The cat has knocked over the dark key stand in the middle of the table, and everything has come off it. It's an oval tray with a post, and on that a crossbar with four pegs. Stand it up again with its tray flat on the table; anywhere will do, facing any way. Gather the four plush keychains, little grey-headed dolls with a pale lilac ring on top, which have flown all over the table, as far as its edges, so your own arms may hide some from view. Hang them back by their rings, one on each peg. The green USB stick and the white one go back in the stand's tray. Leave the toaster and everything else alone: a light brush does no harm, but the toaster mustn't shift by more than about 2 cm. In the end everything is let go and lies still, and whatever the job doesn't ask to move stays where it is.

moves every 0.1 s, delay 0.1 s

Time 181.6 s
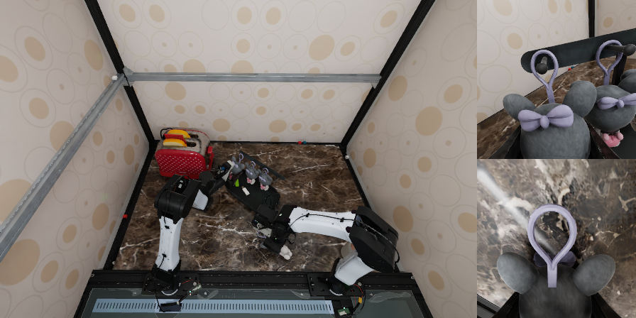C550 R539718322500600500559501581059 L501691404571500570569517430058

L499499501
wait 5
L499499500500500500517
L499499500500500500517
L499499500500500500512
hold
hold
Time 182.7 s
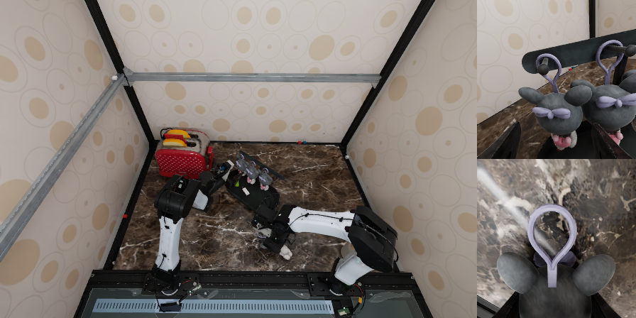C550 R539718322500600499559501581059 L501691404571500570569517430073

hold
hold
hold
hold
hold
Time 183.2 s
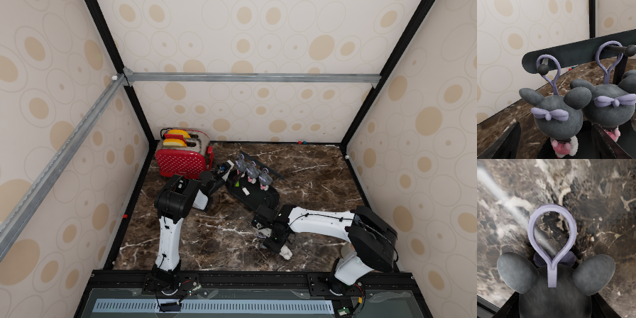C550 R539718322500600499559501581059 L501691404571500570569517430073

hold
R500488500 L492499488
R500475500 L483498476501501501500
R506470502507502501490 L475498467
R512470505515503503490 L470494467
R519471507521505503490 L473487468502501500500
R523475510524507502490 L479484465500502500500
